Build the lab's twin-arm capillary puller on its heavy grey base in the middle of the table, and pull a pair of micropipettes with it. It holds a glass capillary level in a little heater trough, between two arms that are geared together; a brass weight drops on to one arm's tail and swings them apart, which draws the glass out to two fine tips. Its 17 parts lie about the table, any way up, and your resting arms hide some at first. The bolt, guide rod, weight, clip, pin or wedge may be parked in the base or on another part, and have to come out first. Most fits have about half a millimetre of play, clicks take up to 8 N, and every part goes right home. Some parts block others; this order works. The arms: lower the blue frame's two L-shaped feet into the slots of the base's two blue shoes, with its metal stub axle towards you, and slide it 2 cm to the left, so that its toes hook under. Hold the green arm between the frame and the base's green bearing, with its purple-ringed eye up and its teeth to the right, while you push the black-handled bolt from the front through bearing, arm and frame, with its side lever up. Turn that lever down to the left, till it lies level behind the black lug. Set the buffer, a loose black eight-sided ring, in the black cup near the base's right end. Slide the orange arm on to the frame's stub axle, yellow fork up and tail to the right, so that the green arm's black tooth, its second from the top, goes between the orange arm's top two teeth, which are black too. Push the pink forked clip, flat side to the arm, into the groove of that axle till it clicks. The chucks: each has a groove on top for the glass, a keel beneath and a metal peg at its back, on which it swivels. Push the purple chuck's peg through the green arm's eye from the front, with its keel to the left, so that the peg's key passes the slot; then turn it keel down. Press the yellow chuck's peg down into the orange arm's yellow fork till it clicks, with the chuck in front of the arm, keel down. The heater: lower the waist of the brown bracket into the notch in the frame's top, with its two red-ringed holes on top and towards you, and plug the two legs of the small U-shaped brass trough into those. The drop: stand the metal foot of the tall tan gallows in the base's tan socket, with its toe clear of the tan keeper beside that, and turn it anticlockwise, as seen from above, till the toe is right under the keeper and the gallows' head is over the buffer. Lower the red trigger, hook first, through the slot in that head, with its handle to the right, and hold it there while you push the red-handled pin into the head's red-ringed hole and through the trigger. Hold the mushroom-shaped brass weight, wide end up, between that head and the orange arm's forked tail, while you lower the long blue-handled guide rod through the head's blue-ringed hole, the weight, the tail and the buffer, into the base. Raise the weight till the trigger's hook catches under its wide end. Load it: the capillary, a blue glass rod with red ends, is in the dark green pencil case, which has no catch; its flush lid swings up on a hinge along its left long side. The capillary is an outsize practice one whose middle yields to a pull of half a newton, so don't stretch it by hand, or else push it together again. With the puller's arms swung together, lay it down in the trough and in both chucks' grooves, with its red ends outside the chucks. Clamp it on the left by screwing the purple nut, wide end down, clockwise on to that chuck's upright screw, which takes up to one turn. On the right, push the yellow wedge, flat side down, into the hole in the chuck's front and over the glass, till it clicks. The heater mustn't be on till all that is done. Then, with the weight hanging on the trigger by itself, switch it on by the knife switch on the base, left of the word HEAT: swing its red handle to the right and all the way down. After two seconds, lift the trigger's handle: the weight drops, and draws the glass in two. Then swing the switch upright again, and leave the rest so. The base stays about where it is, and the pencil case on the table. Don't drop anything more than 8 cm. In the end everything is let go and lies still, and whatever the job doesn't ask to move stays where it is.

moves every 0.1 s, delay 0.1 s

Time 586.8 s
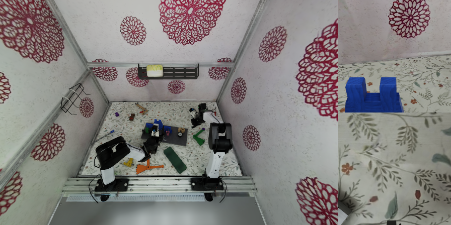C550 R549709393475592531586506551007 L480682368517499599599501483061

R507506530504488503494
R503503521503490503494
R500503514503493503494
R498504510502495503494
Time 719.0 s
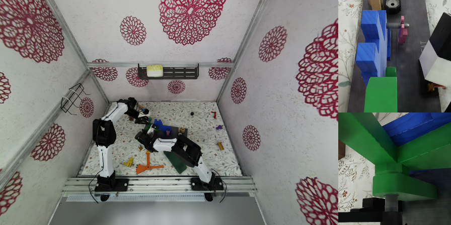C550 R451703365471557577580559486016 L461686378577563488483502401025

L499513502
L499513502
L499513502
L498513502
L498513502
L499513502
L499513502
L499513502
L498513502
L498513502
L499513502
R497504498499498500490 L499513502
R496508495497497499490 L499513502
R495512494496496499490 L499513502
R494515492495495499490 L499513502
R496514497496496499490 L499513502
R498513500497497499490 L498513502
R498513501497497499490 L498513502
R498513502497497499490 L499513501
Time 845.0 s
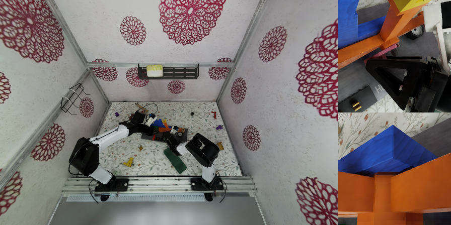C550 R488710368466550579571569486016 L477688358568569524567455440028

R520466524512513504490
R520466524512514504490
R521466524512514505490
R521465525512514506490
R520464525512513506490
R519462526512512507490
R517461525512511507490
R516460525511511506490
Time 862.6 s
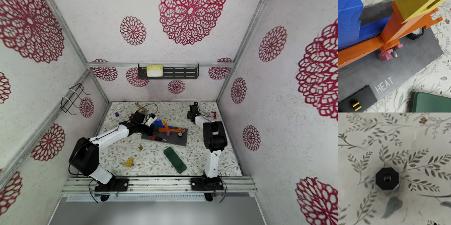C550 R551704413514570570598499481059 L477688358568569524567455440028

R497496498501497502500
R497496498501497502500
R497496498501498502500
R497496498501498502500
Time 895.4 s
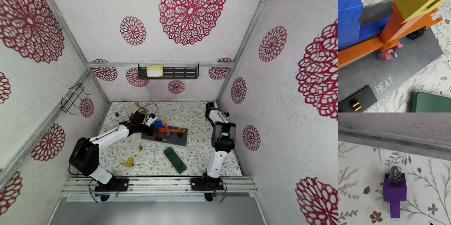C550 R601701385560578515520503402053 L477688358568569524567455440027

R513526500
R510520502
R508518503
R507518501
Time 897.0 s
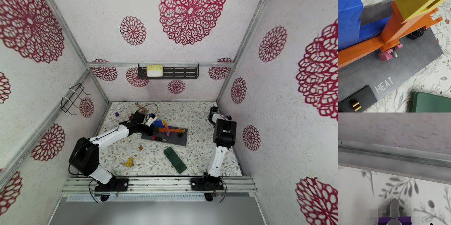C550 R611714388562577514519503402053 L477688358568569524567455440027

R498508495497498501500
R497508495497498502500
R497508495498499502500
R497508495498499502500
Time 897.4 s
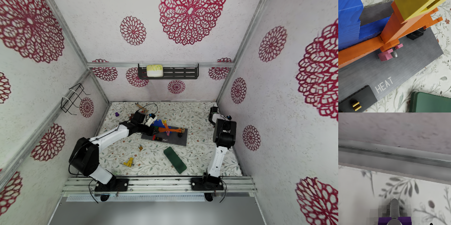C550 R611714388562577514519503402053 L477688358568569524567455440027

R497508495498499502500
R497508495498499502500
R497508495498499502500
R497508495498499502500
R497507496
R498505498
R498502500
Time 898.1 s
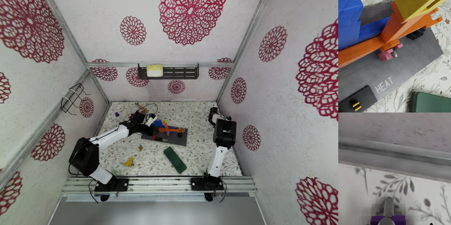C550 R611716386562578513520501402053 L477688358568569524567455440027

R499501501
hold
hold
R499501501499499500460
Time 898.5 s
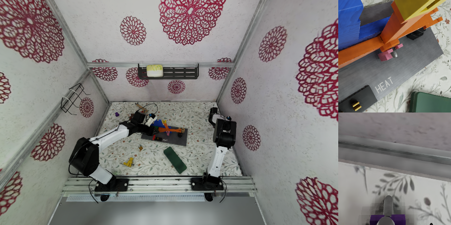C550 R611716386561578513520501402053 L477688358568569524567455440027

R499501501500499500460
R499501501500499500465
R499501500500500500475
R499501500500500500474
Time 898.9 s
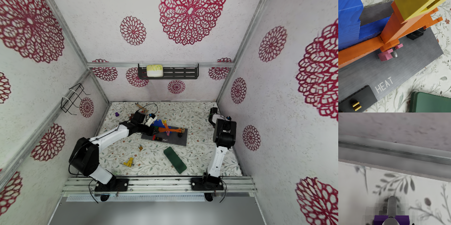C550 R611716387561578513520501402027 L477688358568569524567455440027

R499501500500500500474
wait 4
R499489500 L492488496504498502500
R498477500 L483476493508496503500
R495473499 L475465489512494505500
R492468499501499499490 L471461487513494506500
R491463501504499498490 L469465487513493508500
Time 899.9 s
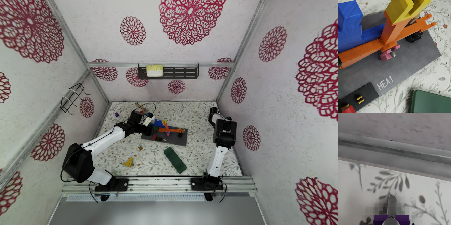C550 R610716384561579510520497402027 L472677356566567534569462438027

R493463504506499498490 L476484490507495508500
R490462504507499497490 L475487490506494508500
R488465502507499497490 L474485490507493508500
R486467499506499497490 L470475488510492508500
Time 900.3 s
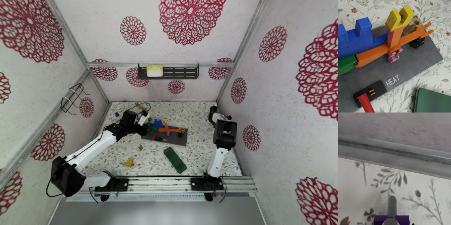C550 R608711385561578513521500402027 L467669353562566542573471439027

R489471498505499497490 L475478490509494507500
R482463494507499495490 L471470488510492508500
R474454491509498494490 L465463487512490510500
R463441487513497492490 L460450485516488510500
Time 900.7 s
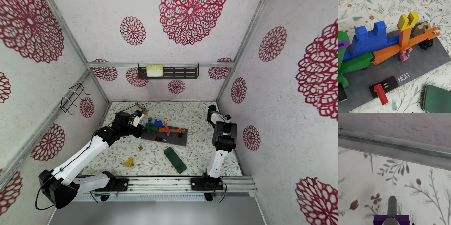C550 R602706383561578517524503403027 L458660349554565554580482443027

R458431488516496491490 L457442484518487509500
R462435487516498491490 L465456487514489508500
R469443486515499492490 L473474492508491508500
R474452485513500493490 L479488495504493507500
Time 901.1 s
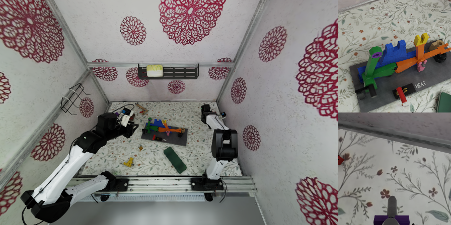C550 R589690382562571532532514406027 L449643344546556569585494448027

R485466486508502494490 L486495498502495506500
R484464487509501494490 L491495499502497504500
R481462487511501494490 L494494499503498502500
R474455486513500494490 L496494500503498502500
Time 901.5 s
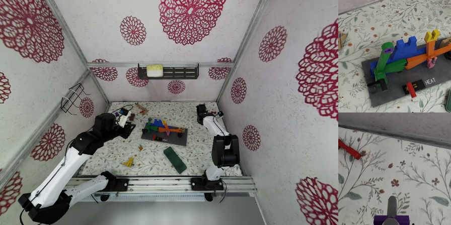C550 R581683379564567538534520408027 L445642343541557571587498451027

R482460488511501495490 L496494500503498501500
R483460488512501496490 L497494500
R481460487513501496490 L497495501
R475454486515500496490 L497495501
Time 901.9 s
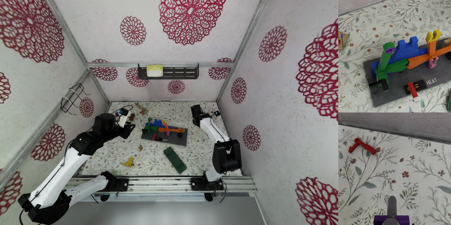C550 R572676376563562546538526411027 L445642343540557572588499452027

R480459489514500496490 L497495500
R482459488514501497490 L497495500
R481457488516501498490 L497495500
R474453487518500498490 L498495500
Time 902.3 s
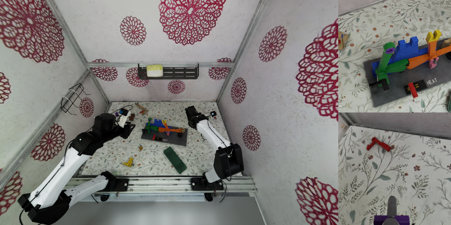C550 R563670374562557553542534415027 L445642343540557572588499452027

R480456490516500499490 L498495501
R481455491517501499490 L498495501
R479456490518501500490 L498496501
R472453487520500500490 L498496501
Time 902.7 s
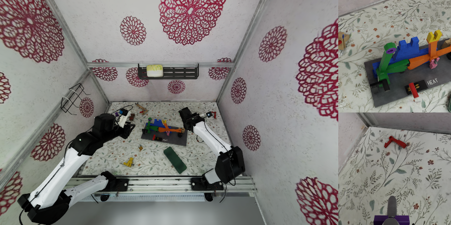C550 R553662371560551562545543422027 L445642343540557572588500452027

R480458489517500501490 L498496500
R481458489518501502490 L499496500
R479459489519500503490 L499496501
R471458488521499503490 L498496501
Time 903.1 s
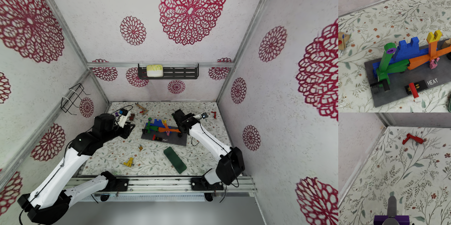C550 R544657370556545569547552428027 L445642343540557572588500452027

R465459488523498505490 L498496501
R466460488524499507490 L499496501
R469464490523500507490 L499496500
R466469492523499509490 L499496500
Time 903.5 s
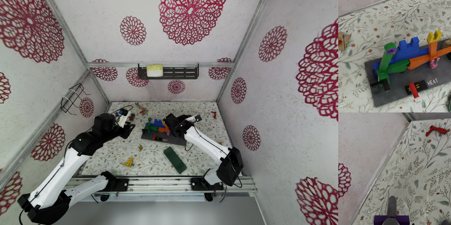C550 R531651366549536579549564441027 L445642343540557572588500452027

R463474494522499510490 L498496501
R465477495521499510490 L498496501
R464481496520499511490 L499496501
R463483496521499513490 L499496500
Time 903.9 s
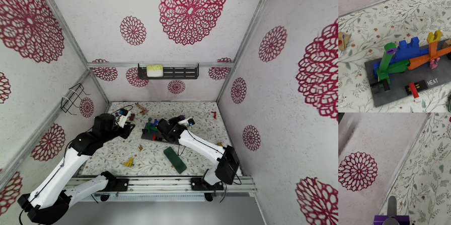C550 R516649364541527587546577455027 L445642343540557572588500452027

R463485496520499513490 L499496500
R462492496519499513490 L498496501
R462497496517499513490 L498496501
R461500496517498513490 L499496501
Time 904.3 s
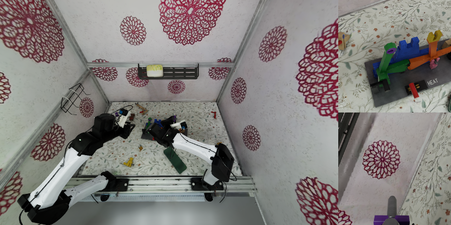C550 R505650363534519592539586467027 L445642343540557572588500452027

R474496496514500511490 L499496500
R475496497513500511490 L499496500
R472497497513500512490 L498496501
R464503496513499513490 L499496501
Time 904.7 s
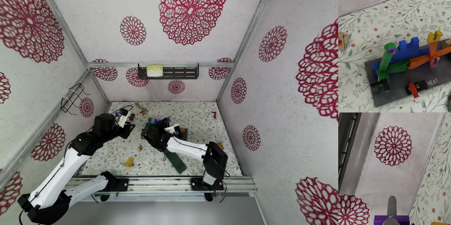C550 R494654362529513595531592477027 L445642343540557572588500452027

R473502496510499509490 L499496501
R473503497509499510490 L499496500
R473502497509499511490 L498496501
R465506497510499513490 L498496501
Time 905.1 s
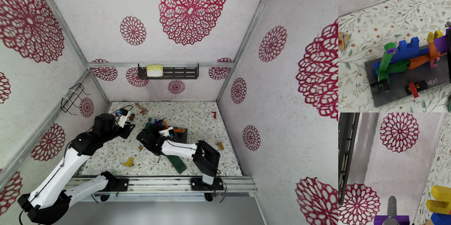C550 R485659362525509596524596485027 L445642343540557572588500452027

R473504496508499509490 L499496501
R473504496507499510490 L499496500
R472501497508499512490 L499496500
R466506497508499513490 L499496501
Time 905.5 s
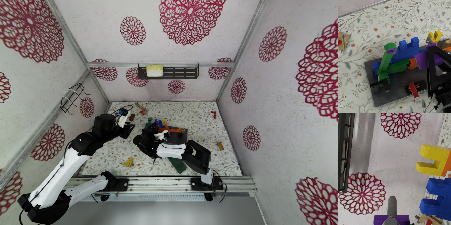C550 R475666361521506598517598491027 L445642343540557572588500452027

R472502497506499511490 L498496501
R474498497506499511490 L498496501
R477492497506500512490 L499496501
R476494498506500512490 L499496500
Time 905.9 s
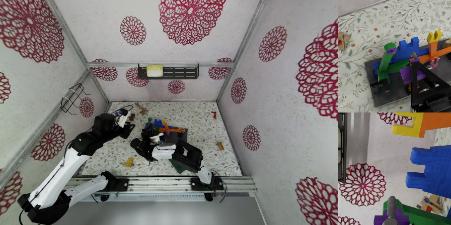C550 R467673361518503598510599495027 L445642343540557572588500452027

R478498497504499509490 L499496500
R482497496503499508490 L498496501
R487492497503500507490 L499496501
R489489500503500507490 L499496501
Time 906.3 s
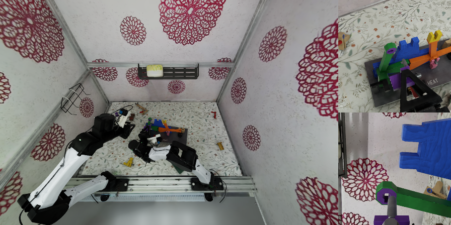C550 R462676361517502599506600497027 L445642343540557572588500452027

R491490503503500506490 L499496500
R492492505502500505490 L498496501
R492493507502500504490 L498496501
R492492507502500504490 L499496501
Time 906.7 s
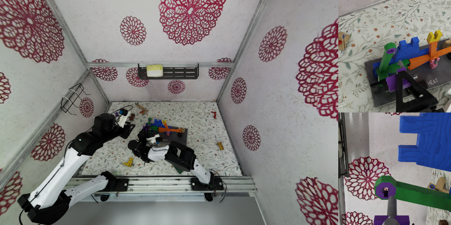C550 R460676361517501599503600498027 L445642343540557572588500452027

R493492508502500504490 L499496500
R494491507502500503490 L499496500
R495490506501499503490 L498496501
R495489504501499503490 L498496501
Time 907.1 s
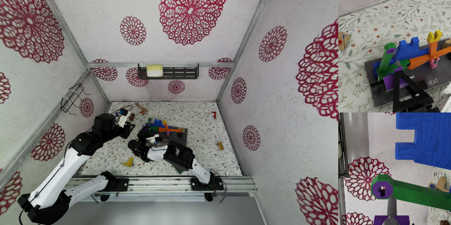C550 R460677363517501598502600499027 L445642343540557572588500452027

R495489503501499503490 L499496501
R495489503 L499496500
R495489503501499503490 L499496500
R495489503501499503490 L499496501
R495489503 L499496501
R496490503 L498496501
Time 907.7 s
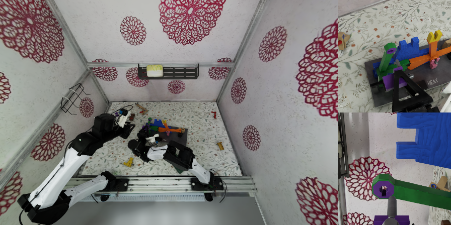C550 R459677363517501599501600499027 L445642343540557572588500452027

R498494502 L498496501
R499497501 L499496501
R499498500 L499496500
R499498499 L499496500
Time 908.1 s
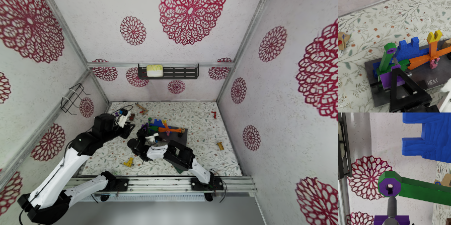C550 R458675364517500599499600500027 L445642343540557572588500452027

R499498499 L499496501
L499496501
L498496501
L498496501
L499496501
L499496500
L499496500
L499496501
L499496501
L498496501
L498496501
L499496501
R501499503501500500490 L499496500
R502499506 L499496500
R501499506502500500490 L499496501
R502501506 L499496501
R502503506 L499496501
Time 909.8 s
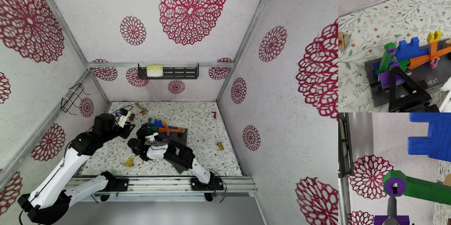C550 R458673364516499599500600501027 L445642343540557572588500452027

R502506506 L498496501
R502507506 L498496501
R502508506 L499496501
R502508506501500500490 L499496500
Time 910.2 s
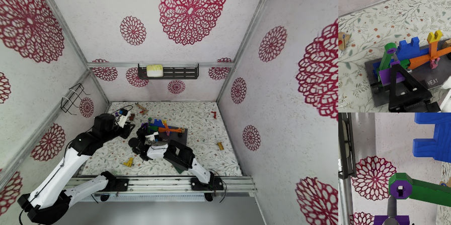C550 R459673365517499599500600501027 L445642343539557572588500452027

R501508506 L499496500
R501508506 L499496501
R502508506 L499496500
R502507506501500499490 L499496500
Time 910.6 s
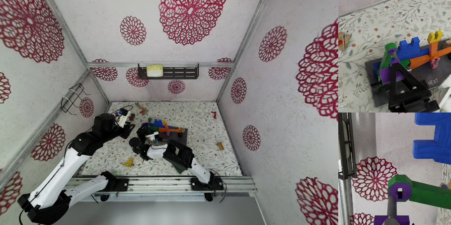C550 R459673365517498598500600502027 L445642343539557572588500452027

R501507507 L499496500
R501508506 L499496500
R501508505 L499496500
R500506504 L499496500
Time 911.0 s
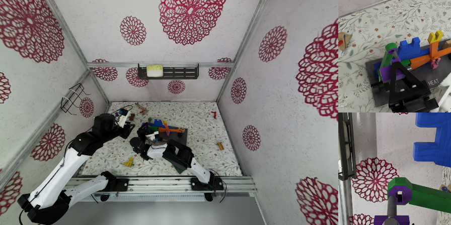C550 R459673366518497598501600503027 L445642343539557573588500452027

R500506504 L499497500
R500506504 L499497500
R500507504 L499497500
R500507504 L500497500
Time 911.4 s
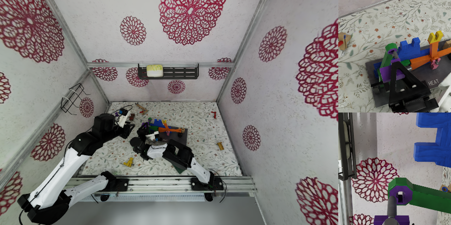C550 R459673366518497598501600503027 L445641343539557573588500452027

R500506503 L499497500
R500505502 L499497500
R500505502 L500497500
R500505502 L500498500
R500505502
R500505502
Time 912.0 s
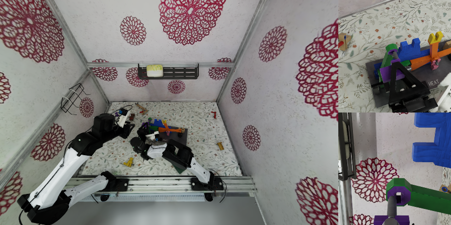C550 R459673367518497598501600503026 L445641343539556573588500453027

R500504502
R500503501
hold
hold
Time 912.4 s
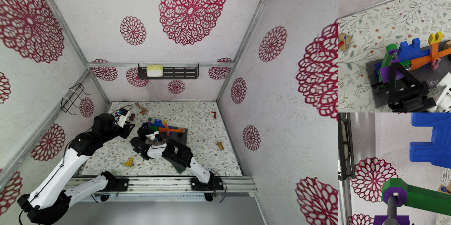C550 R459674367517497598501600503026 L444641343539556573588500453027

hold
R501502500
hold
R501502500
R501502500
R501502500
R501503500
R501502500
R501502500
R501502500
R501502500
R501502500
R501502500
R501502500
R500502500
hold
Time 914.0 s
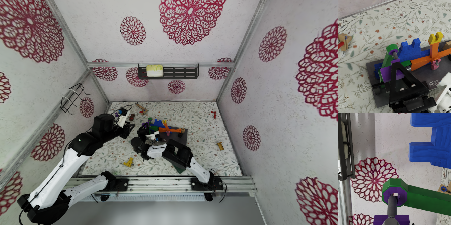C550 R459674367517497598501600503026 L444641343539556573588501453027

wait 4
R500500501
hold
R501500502
R501499503
R501499503
R500499503
R500499502
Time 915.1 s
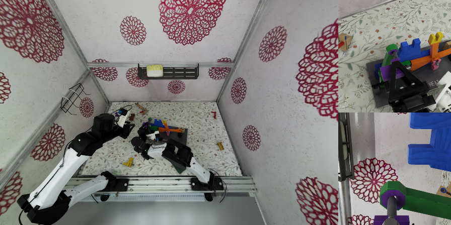C550 R460675368517497598501600503026 L444641343539556573588501453027

R500499502
R500499503
R500499503
R499499502
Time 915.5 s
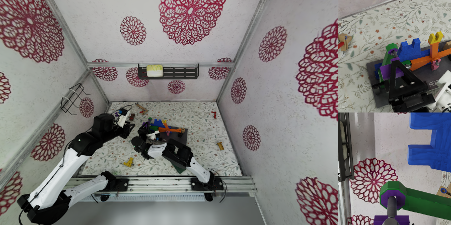C550 R460675369517497598501600503026 L444641343539556573588501453027

hold
hold
hold
R500498501
R500498501
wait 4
R500498501
R500498501
hold
hold
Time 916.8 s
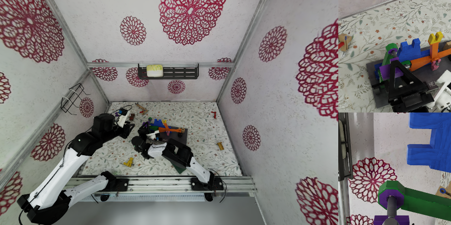C550 R460675369517497599502600503026 L444641343539556573588501453027

hold
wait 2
R501499502
R501499505
R501500506
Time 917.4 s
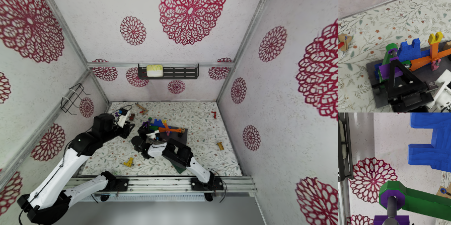C550 R460675369517497599502600503026 L444641343539556573588501453027

R502500508
R502499508
R502499506
R502499506
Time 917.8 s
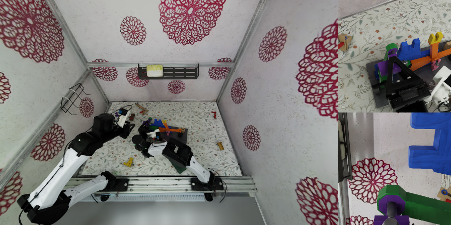C550 R460675372517497599501600503026 L444641343539556573588501453027

R502500507
R502500506
R501500504
R501500502
